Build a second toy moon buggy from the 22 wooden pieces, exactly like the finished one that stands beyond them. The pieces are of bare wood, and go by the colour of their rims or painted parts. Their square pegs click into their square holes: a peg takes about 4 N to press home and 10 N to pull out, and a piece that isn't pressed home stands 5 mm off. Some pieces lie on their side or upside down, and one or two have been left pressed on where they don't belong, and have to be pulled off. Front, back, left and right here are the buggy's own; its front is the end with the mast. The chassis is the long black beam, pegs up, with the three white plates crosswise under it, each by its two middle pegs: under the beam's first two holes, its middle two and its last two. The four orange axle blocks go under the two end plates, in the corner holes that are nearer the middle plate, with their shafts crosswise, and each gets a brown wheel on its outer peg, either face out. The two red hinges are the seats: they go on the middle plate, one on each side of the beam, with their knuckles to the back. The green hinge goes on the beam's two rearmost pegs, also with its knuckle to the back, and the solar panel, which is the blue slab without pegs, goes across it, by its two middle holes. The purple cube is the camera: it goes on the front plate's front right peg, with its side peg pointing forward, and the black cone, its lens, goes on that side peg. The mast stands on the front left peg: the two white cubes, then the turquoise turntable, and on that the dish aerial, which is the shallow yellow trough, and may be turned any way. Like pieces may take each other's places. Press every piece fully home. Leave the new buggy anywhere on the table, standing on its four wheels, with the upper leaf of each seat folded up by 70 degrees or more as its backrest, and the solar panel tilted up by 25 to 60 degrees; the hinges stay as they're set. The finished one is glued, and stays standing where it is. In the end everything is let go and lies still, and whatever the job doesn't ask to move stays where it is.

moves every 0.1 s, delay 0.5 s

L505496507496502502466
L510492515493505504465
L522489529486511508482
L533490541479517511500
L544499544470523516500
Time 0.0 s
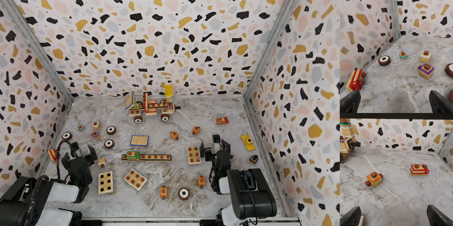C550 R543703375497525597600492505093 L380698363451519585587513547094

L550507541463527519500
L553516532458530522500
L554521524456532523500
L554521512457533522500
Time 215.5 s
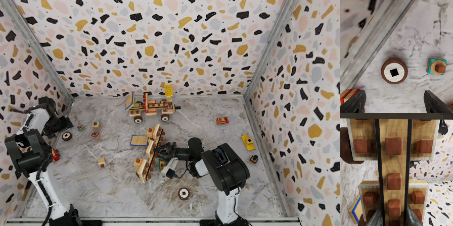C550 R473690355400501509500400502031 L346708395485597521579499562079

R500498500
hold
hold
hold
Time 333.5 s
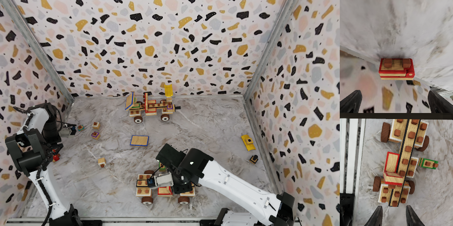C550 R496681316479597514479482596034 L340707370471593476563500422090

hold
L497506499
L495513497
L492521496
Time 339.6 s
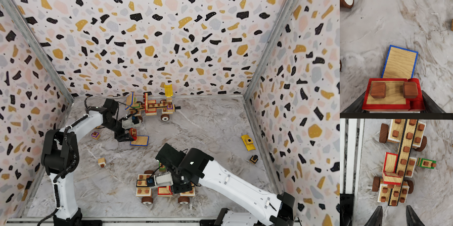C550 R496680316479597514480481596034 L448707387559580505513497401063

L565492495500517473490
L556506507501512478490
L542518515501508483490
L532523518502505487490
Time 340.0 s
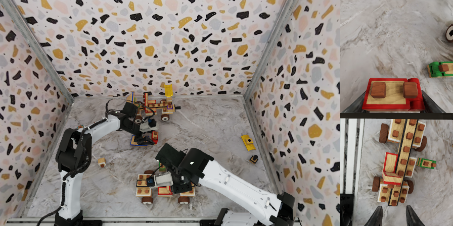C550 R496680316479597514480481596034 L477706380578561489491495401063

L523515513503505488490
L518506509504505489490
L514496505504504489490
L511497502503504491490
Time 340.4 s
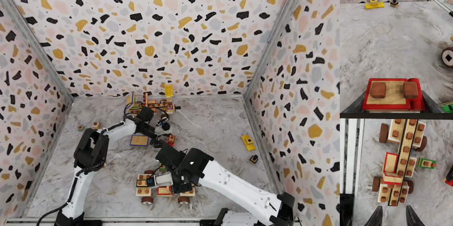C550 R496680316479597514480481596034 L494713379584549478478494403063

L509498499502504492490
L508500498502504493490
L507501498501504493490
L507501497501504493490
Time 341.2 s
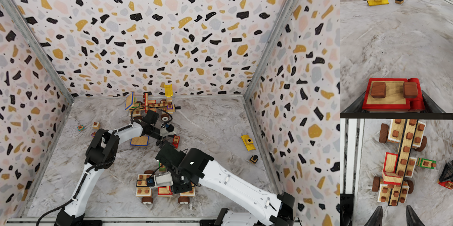C550 R496680316479597514480481596034 L498720384587545479478497403063

L505501496500503496490
L504501496500503497490
L503500497
L502500497
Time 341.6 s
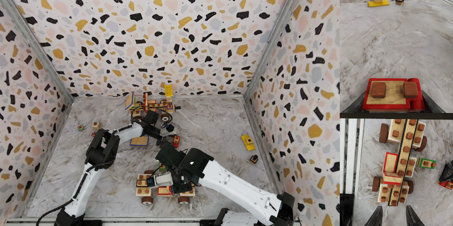C550 R496680316479597514480481596034 L498721384587544479478498403063

L501500498
hold
hold
hold
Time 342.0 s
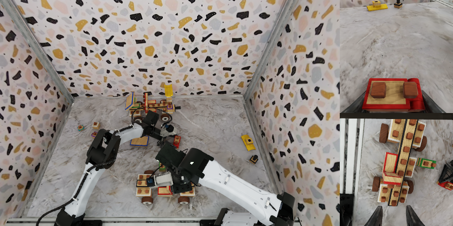C550 R496680316479597514480481596034 L499721384588541477475499403063

hold
hold
R499490503500502501525 L499500501500499500515
R497480505499504501525 L499500501500499500515
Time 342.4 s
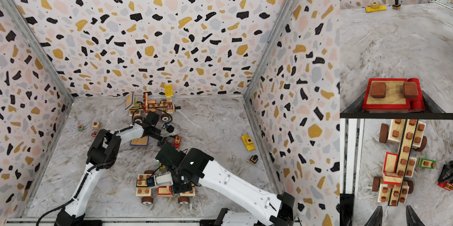C550 R496680316479597514480481596034 L500721383588540476474499403063

R494468517498515503513 L495497502500499500514
R493464525495526504500 L491494503
R494468537492538506500 L484488505
R495474542490545507500 L478482507
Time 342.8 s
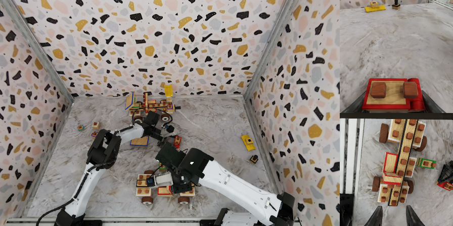C550 R496680317478597514480481596046 L500721383588541476474499403063

R497482546488548509500 L471462511
R498487548488550510500 L467442514
R501491550489551512500 L463428502504493509500
R502493552489551513500 L462416488507489519500
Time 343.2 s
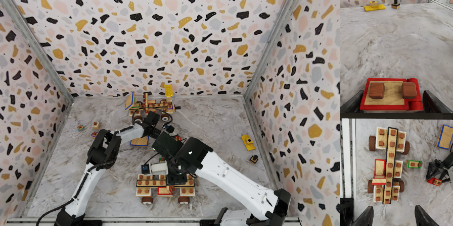C550 R491667325474595519499480598059 L499721382588541475474497404077

R505496554489551514500 L453426469509485530500
R506498557490551514500 L443446460509481537500
R510504559489551514500 L431477455507478540500
R512508560489551514500 L424497456506477541500
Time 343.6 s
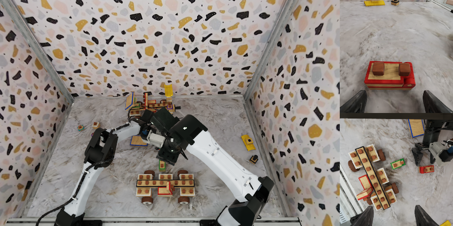C550 R489661342475594523547491588059 L490717384586544475476491403077

R516516559488550513500 L419506459508477540500
R518521556488548512500 L418504462510478537500
R517529547488541509500 L423501467512480533500
R516534541488536507500 L428500472513481529500
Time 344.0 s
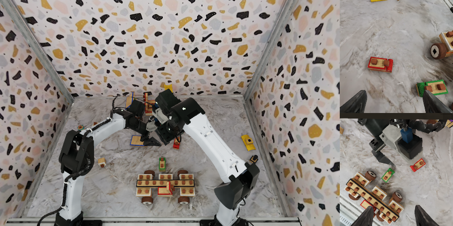C550 R490660361475593528584506554059 L476696371572569490491495400077

R512543529486527502500 L438500479512484525500
R509549523485521500500 L445501483511486521500
R507559511482513496500 L458500490510489516500
R507566500480508493500 L467499494509491512500
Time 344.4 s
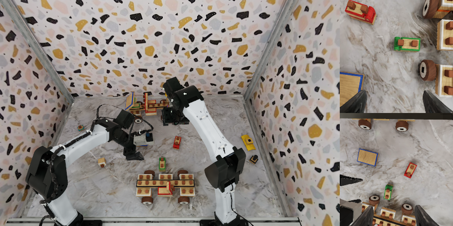C550 R495667379479594528598519508059 L453698355542591504510499401077

R508561494480505492500 L479497499507493508500
R508554491481503492500 L486495502506495505500
R509541489484502493500 L491495503506496503500
R508529490487502494500 L493495503505496502500
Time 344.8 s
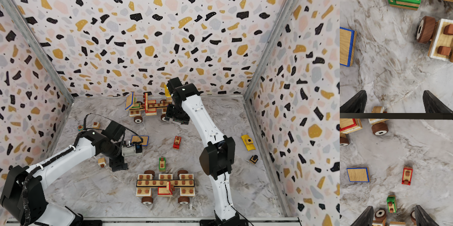C550 R497682387484597517597519483059 L437700346521597514520510403077

R507513493492502496500 L494495503505497501500
R506505495495502498500 L494494503505497500500
R507502494496501498500 L495495503504498500500
R507503494496501498500 L497496504503498500500
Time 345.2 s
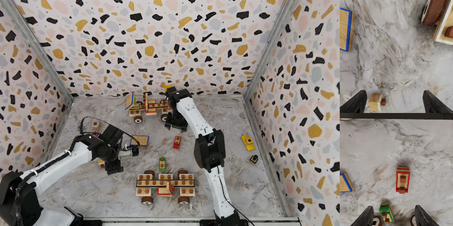C550 R498701387492600499597508478059 L434700345514598517522513403077

R507503494496501498500 L499499504
R507503495496501498500 L500500503
R506503496497501498500
R505503498497501499500
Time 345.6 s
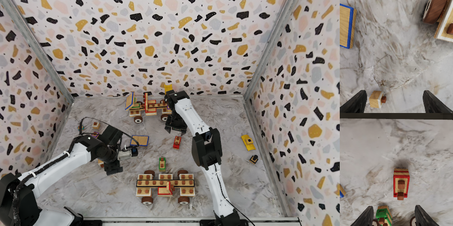C550 R498703386493600496597506477059 L433699345513597519523516404077

R503503499
R501502500
hold
hold
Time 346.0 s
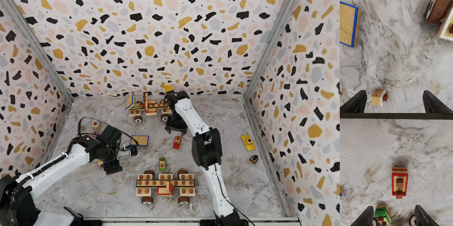C550 R499703385494600494597504477059 L432699346513597521524518405077

hold
hold
hold
hold
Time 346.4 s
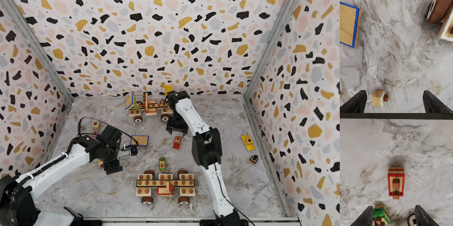C550 R500704385495600492597503476059 L433699346513597521524518405077

R500508499499500499500
R500516498497499498500
R500527496496499498500
R500536495496499498500
R500536495497499498500
R498530498
R497520501
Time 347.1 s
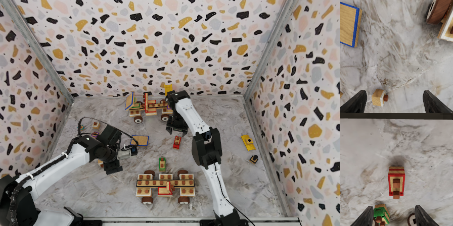C550 R500704385495600492597503476059 L433699346513597521524518405077

R498516500
R498508500
R498503500
R498499500501500500488
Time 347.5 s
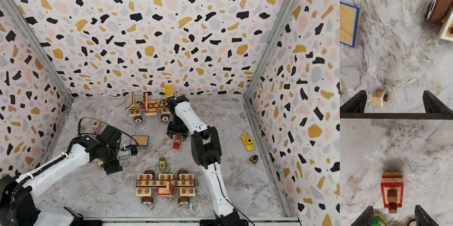C550 R500714383497599486597500476059 L432699346513597521524518405077

R499499499501500500488
R499499498501500500494
R499499498
R499499498
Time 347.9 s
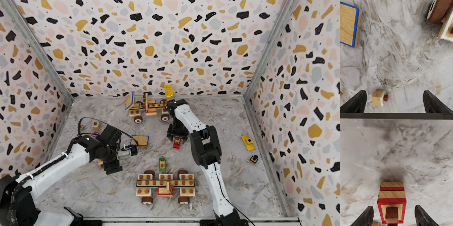C550 R500718383497599487597500476059 L432699346513597521524518405077

R499497498
R499495499501499500492
R500495500501499500492
R500494501501499500495
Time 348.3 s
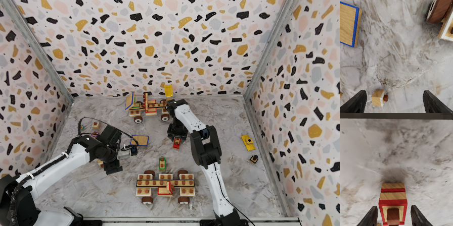C550 R500719383497599487597500476047 L432699346513597521524518405077

R500494501
R501494501
R501494501
R500495501501500500460
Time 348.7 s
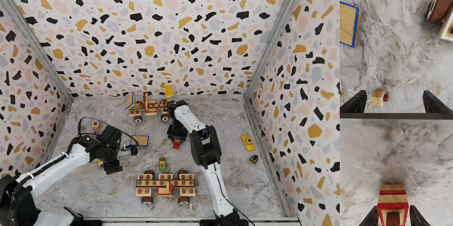C550 R500720383497599486597499476040 L432699346513597521524518405077

R500496501501500500460
R500498501500500500470
R500499501500500500470
R500499501501500500470
hold
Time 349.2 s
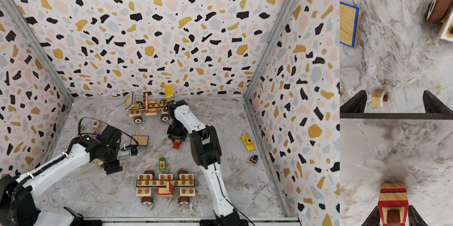C550 R500719383497599487597500476030 L433699346513597521524518405077

hold
hold
hold
R500491501 L493500504500497500500
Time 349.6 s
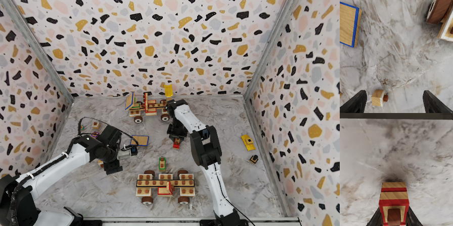C550 R500718383497599487597500476030 L433699346513597521524518405077

R500481500501500501490 L485500508500493500500
R499460500506499503490 L475500512500489500500
R498441500511498505490 L470500514500487500500
R490435485512484504490 L470500513500488500500
R481439470511469502490 L473500510500489500500
R476460456506457498490 L478500507500491500500
